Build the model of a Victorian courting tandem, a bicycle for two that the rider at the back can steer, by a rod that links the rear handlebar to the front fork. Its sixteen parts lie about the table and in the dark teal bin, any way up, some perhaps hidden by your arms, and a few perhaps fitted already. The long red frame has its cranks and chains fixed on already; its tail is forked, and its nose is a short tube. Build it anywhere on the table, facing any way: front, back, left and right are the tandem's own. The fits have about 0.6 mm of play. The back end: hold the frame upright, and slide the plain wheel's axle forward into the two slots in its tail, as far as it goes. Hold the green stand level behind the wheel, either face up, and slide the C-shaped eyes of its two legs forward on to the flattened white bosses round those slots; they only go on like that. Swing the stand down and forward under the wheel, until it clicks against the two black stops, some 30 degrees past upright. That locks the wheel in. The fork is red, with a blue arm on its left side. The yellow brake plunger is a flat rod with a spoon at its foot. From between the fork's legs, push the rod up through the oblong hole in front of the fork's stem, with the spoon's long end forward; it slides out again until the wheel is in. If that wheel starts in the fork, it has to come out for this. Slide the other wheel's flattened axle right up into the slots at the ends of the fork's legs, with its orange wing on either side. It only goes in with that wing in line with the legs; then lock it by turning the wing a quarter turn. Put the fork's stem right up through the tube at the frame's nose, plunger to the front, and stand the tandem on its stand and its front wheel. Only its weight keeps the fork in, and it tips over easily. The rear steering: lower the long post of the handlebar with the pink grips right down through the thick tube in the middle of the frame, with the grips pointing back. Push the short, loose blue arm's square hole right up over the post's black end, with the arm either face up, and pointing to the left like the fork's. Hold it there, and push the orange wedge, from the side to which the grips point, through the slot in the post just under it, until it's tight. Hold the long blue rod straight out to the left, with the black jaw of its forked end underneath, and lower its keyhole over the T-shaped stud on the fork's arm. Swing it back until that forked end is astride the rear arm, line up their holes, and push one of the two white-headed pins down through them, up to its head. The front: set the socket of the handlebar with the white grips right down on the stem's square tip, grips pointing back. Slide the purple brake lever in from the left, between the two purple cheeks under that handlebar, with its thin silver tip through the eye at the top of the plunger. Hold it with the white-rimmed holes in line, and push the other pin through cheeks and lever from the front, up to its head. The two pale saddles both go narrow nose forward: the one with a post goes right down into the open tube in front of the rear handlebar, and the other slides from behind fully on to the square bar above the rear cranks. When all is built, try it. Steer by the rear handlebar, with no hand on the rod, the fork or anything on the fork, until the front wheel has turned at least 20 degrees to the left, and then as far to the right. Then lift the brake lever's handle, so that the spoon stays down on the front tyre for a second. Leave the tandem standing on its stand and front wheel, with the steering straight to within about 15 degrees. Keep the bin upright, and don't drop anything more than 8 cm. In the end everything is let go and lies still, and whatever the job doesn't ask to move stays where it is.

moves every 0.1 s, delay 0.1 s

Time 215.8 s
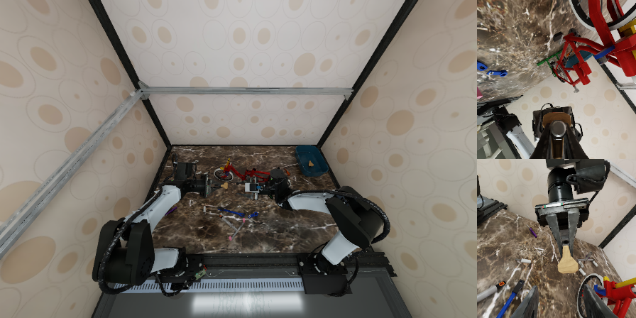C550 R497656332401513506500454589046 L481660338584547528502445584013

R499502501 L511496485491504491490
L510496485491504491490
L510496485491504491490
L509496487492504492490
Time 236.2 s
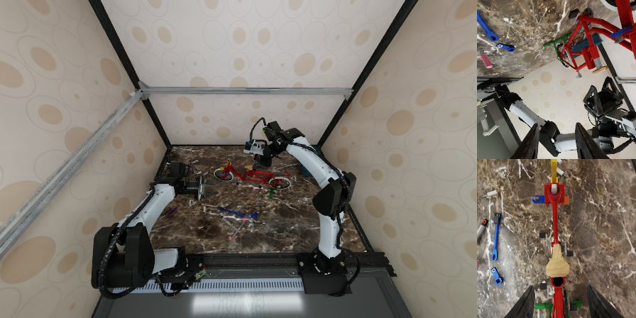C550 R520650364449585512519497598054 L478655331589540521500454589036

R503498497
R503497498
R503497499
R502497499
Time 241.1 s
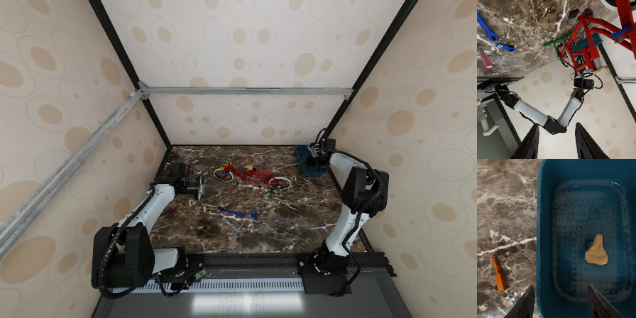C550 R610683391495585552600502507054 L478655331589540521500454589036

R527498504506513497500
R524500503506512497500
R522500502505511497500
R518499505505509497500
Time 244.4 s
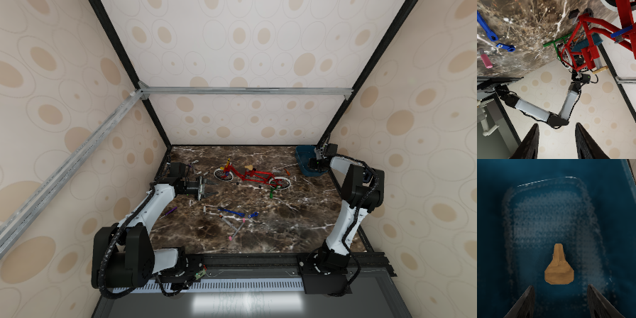C550 R621693396505583556599501490054 L478655331589540521500454589036

R500505508
R500508507
R499509506
R499509506
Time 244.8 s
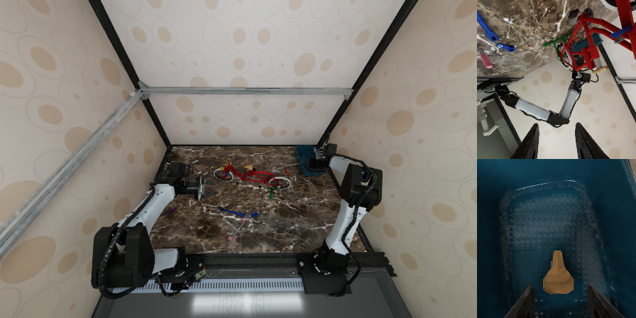C550 R622694398506583556599500490054 L478655331589540521500454589036

R499506505
R499504505
R498502503
R499502503
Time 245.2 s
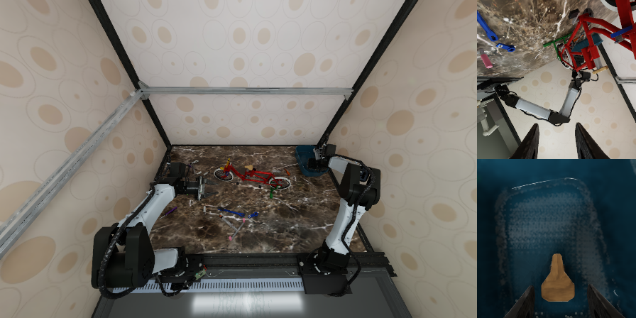C550 R622695399506583556599500490054 L478655331589540521500454589036

R498502502
R498502502
R498502501
R498502501
R498501501
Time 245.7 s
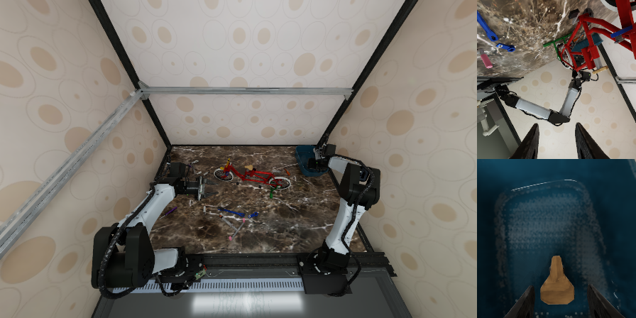C550 R622695399506582557599500489054 L478655331589540521500454589036

R498501500
hold
hold
hold
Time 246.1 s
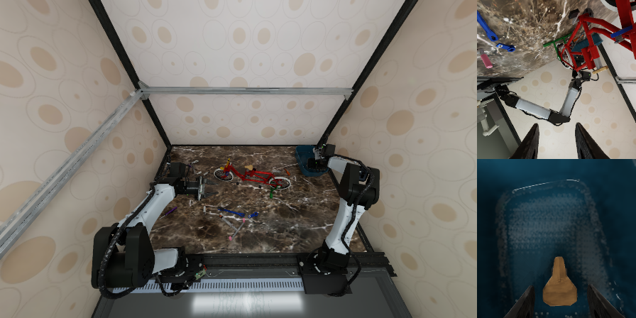C550 R622696399506582557599500490054 L478655331589540521500454589036

hold
R500500499500500500460
R500500500500500500460
R500500499500500500465
R500500499500500500470
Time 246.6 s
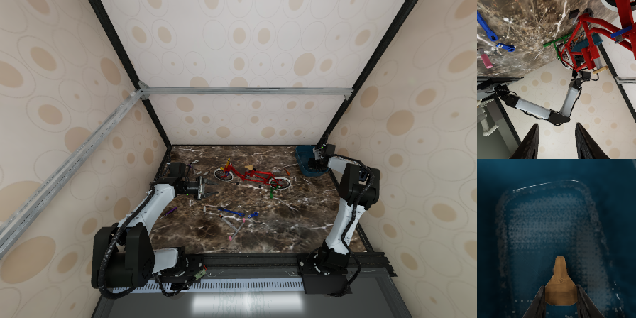C550 R622695399506582557599500490031 L478655331589540521500454589036

R500500499500500500470
R500500499500500500470
R500495499
R500490499
R500479499
R500467499
R500456500
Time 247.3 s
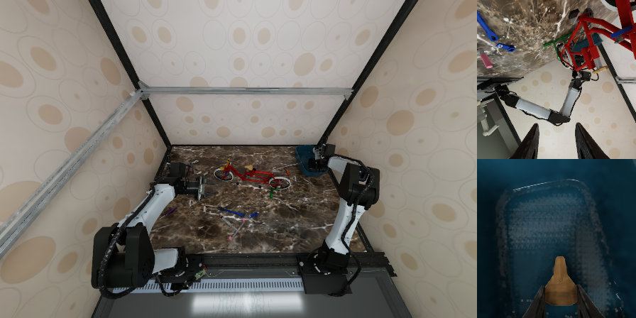C550 R622695399505583556599501490031 L478655331589540521500454589036

R501447500
R500441499
R500440498
R499452496
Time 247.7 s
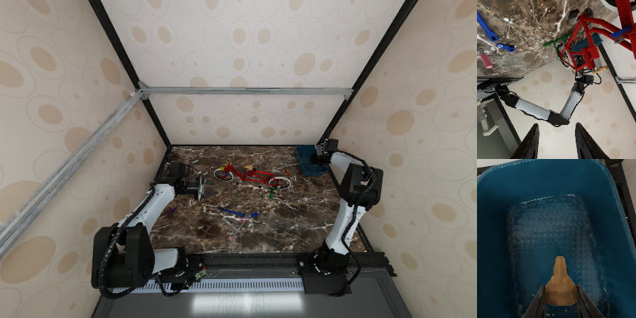C550 R622684401505583556599501490031 L478655331589540521500454589036

R499467495
R498479493
R499482495
R499481497
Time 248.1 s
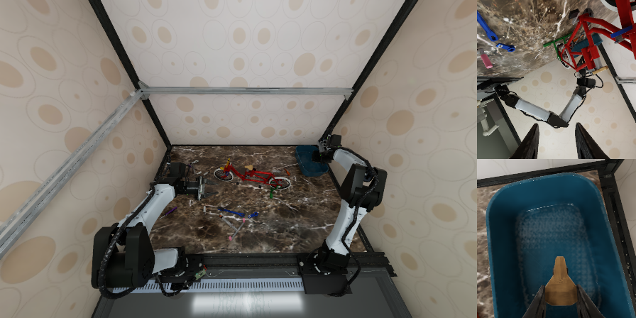C550 R622681400505583555599501490031 L478655331589540521500454589036

R500480498
R500480499
R500481501503500499490
R500488501
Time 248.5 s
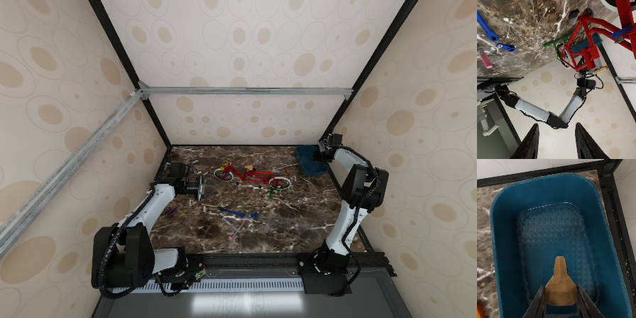C550 R622677399506583556599500490031 L478655331589540521500454589036

R500497501
R500505499
R500506499
R500506500
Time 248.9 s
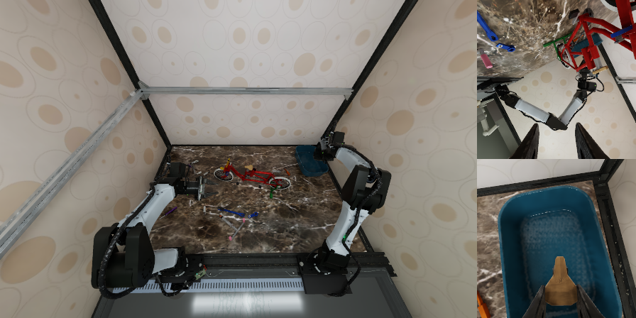C550 R622674400506582557599500489031 L478655331589540521500454589036

R500505500
R500505500
R500505500
R500505500
R500505500
R500505500
R495504498498497500490
R491503496497494499490
R485502493496490499490
R481500491496487498490
R476497488496483498490
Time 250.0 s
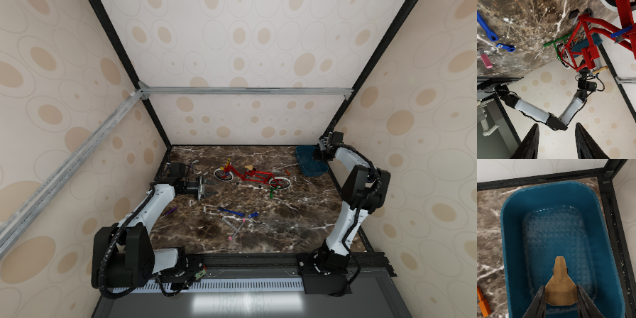C550 R620676399504584555600499494031 L478655331589540521500454589036

R472494486496480498490
R468490482495477499490
R465485478495474499490
R463482475496472499490
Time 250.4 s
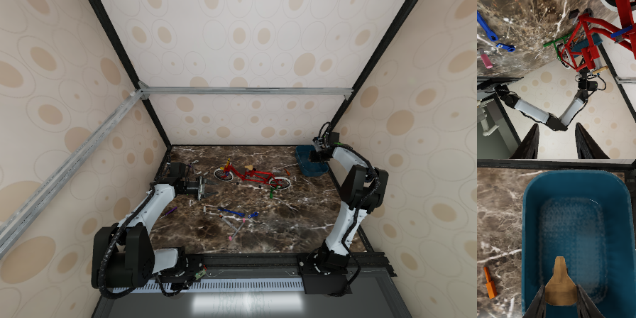C550 R612677395496587549599497513031 L478655331589540521500454589036

R462479474497471499490
R461479473498471500490
R461481471497470501490
R461484468497470501490
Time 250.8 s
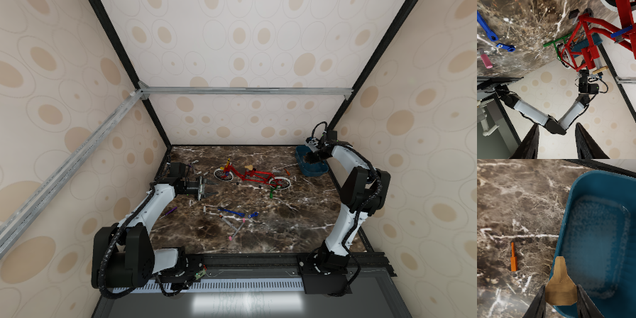C550 R603672391487588546594496535031 L478655331589540521500454589036

R462485466496470502490
R461484464497470502490
R461484463497470503490
R462483461498470504490
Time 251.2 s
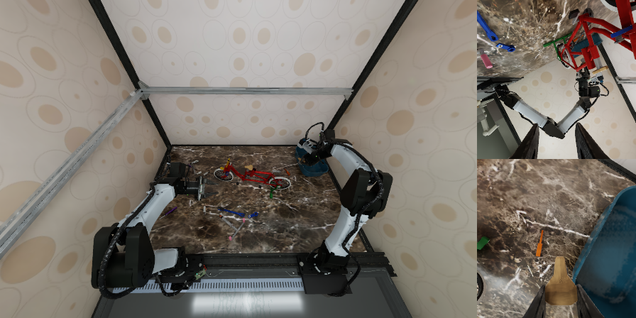C550 R592668383475589538579496561031 L478655331589540521500454589036

R462483460498470505490
R463483457498470505490
R463484456497470506490
R464484454497470507490
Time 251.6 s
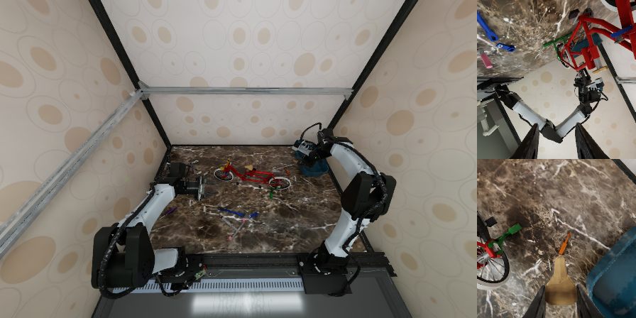C550 R584663376466589531563497578031 L478655331589540521500454589036

R465484454497471507490
R468483455498472508490
R469482456499474508490
R472483459499477508490
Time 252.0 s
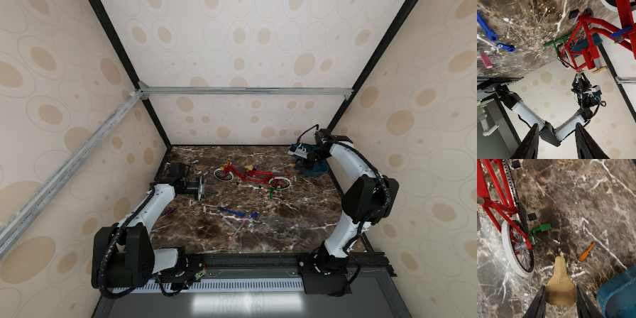C550 R575659368457588521541498591031 L478655331589540521500454589036

R475485461498480508490
R481490467497485507490
R482493472496488507490
R482495476496491506490
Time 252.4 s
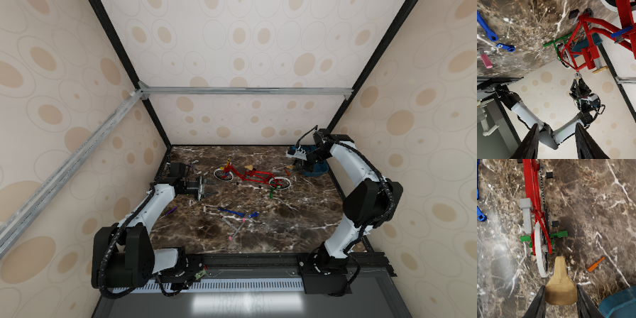C550 R570655361451586515524497597031 L478655331589540521500454589036

R481495478496492506490
R483495480496494506490
R485496483496495506490
R486497485496497505490
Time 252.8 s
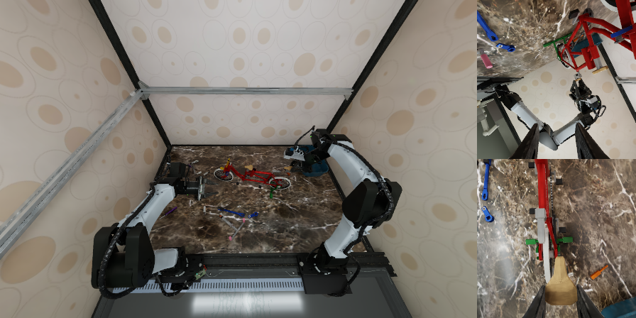C550 R566655360449585513519497598031 L478655331589540521500454589036

R485497486496497505490
R485498486495498505490
R488498487495499505490
R491498488495500505490
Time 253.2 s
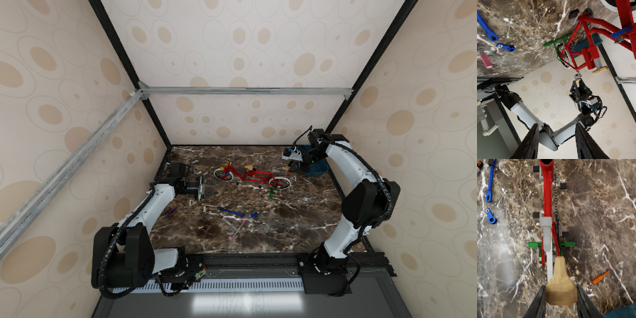C550 R563655359449585512517497598031 L478655331589540521500454589036

R493498488496500505490
R494498488496500505490
R494498488496500504490
R493497487495499504490
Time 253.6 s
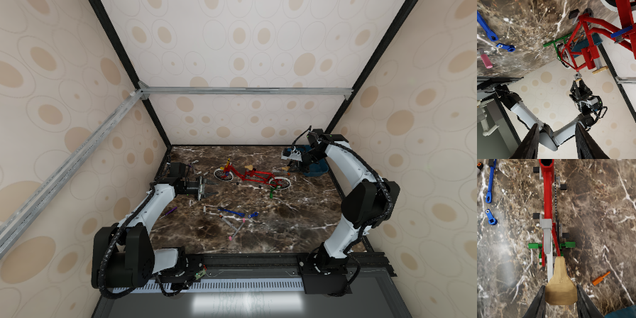C550 R563655359449585512517497598031 L478655331589540521500454589036

R494497489496499504490
R496497491497500503490
R498498494
R500499496
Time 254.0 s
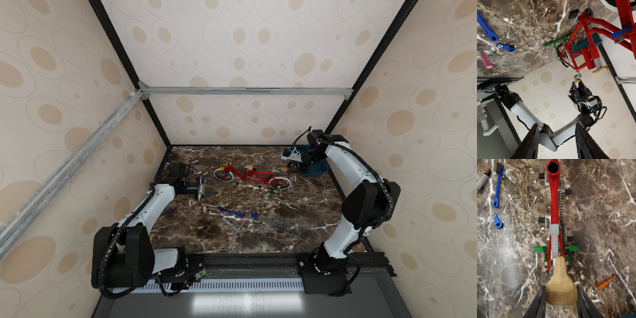C550 R562654357446583510517500599031 L478655331589540521500454589036

hold
hold
R501502501
R501502501
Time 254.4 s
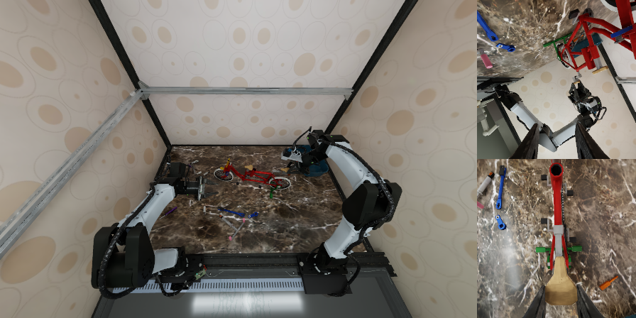C550 R561654356445583509517501598031 L478655331589540521500454589036

R501502501
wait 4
R499501501
R497501501
R495501501
R493501501
R495501501
R497501502
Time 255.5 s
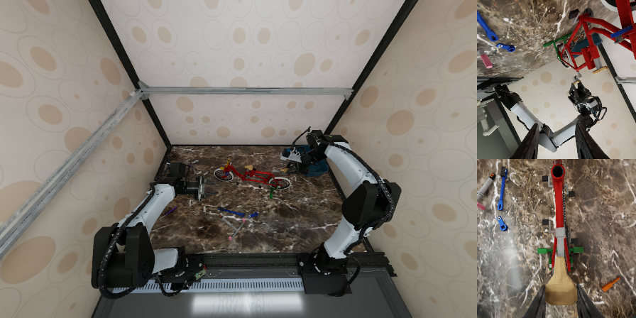C550 R560654356445583508517502598031 L478655331589540521500454589036

R499501502
R500501502
R499501502
R499501502
R500501502
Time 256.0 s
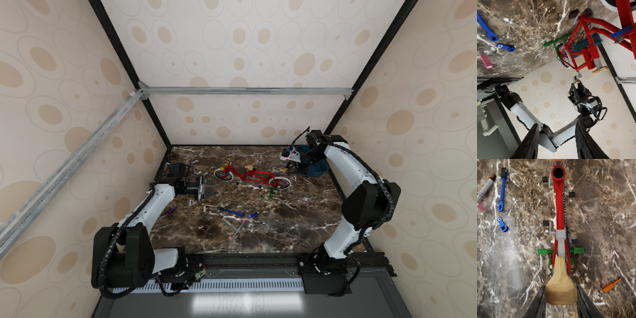C550 R560654356445583508518502598031 L478655331589540521500454589036

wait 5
R501502501
R501501501
hold
hold
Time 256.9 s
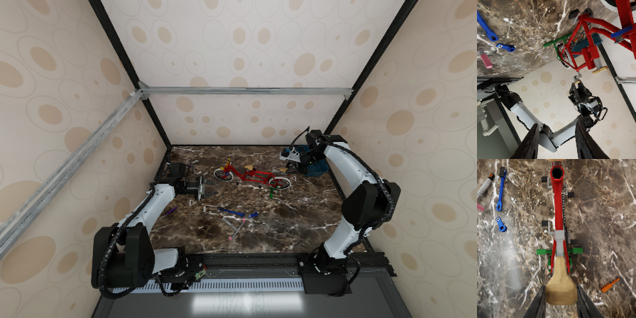C550 R560654356446584509518501598031 L478655331589540521500454589036

hold
R499501501
R497501501
R498501501
R498501501
R499501502
R499501502
R499501502
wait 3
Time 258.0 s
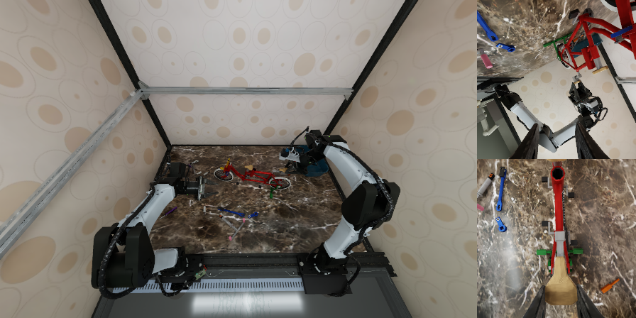C550 R559654356446584509517501598031 L478655331589540521500454589036

hold
hold
R498498501
R496498501
R497498501
